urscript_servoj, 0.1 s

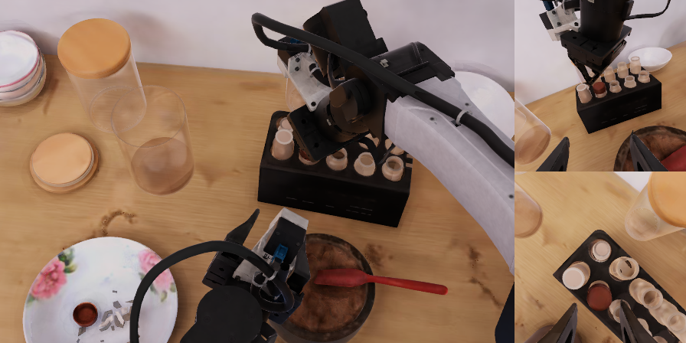R joints 16 111 96 -51 -2 -7, 444 -91 145, 39 16 -91, 41 -91 2, 38. L joints -46 78 25 38 -15 10, 305 -19 168, 84 -48 -23, -53 -82 -23, 54. Camera 41 42 799, 48 -7 -88, -14 -99 0
servoj([0.2874, 1.9309, 1.6702, -0.8904, -0.0291, -0.1275]) # right
rq_move(149) # right
servoj([-0.8053, 1.3562, 0.4423, 0.6706, -0.2694, 0.1731]) # left
rq_move(105) # left

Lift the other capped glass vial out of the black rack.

servoj([0.2776, 1.9250, 1.6599, -0.8828, -0.0599, -0.1521]) # right
rq_move(150) # right
servoj([-0.7814, 1.3238, 0.4897, 0.6339, -0.2306, 0.1909]) # left
